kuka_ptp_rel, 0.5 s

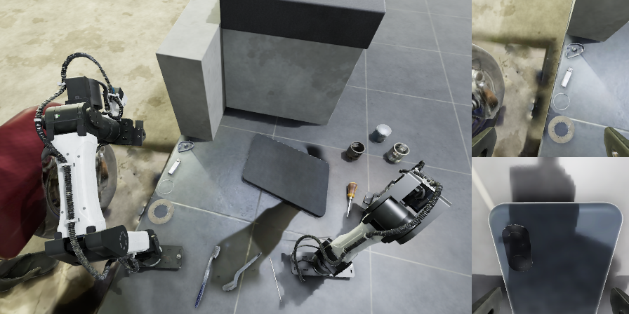R joints -51 100 55 -45 0 -21, 176 -499 17, 0 0 -100, -50 -87 0, 93. L joints 13 76 99 -83 6 12, 272 327 327, 50 1 -86, 1 -100 0, 94. Camera -144 -11 906, 52 3 -85, 5 -100 -1

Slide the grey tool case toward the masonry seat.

R: PTP_REL {A1 5.70, A2 -14.40, A3 5.64, A4 -17.56, A5 -0.55, A6 4.91}
R: GRIP(94.0)
